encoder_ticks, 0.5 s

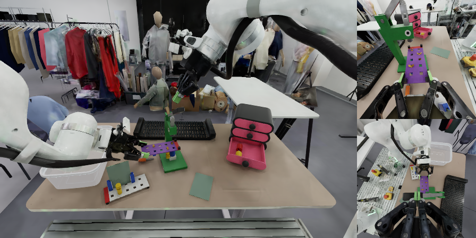R joints 45 -6 -12 -104 33 106 -80, 419 1 361, -16 55 -82, 96 28 -1, 0. L joints -54 -10 37 -151 -96 137 140, 433 131 108, 25 -85 -46, -96 -28 1, 71. Camera -118 11 589, 86 -3 -50, -2 -100 2
2555,1978,1909,867,2425,3254,1136,0,1435,1934,2463,328,956,3603,3641,71

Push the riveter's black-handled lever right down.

2554,1978,1909,867,2425,3254,1136,0,1434,1943,2465,327,943,3595,3654,31
